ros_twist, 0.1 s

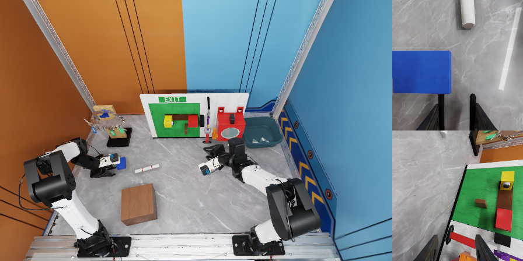R 361 -114 137, 57 68 -46, 39 27 88, 45. L 325 368 37, 11 -43 -90, -98 -22 -2, 43. Camera -123 -69 888, 64 0 -77, -1 -100 -1

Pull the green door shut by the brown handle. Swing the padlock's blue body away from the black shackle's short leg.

right_twist: {linear: {x: 0.025, y: -0.143, z: -0.010}, angular: {x: -0.24, y: 0.27, z: -0.34}}
right_gripper: {position: 0.045}
left_twist: {linear: {x: -0.006, y: -0.002, z: 0.001}, angular: {x: 0.00, y: 0.00, z: 0.00}}
left_gripper: {position: 0.036}
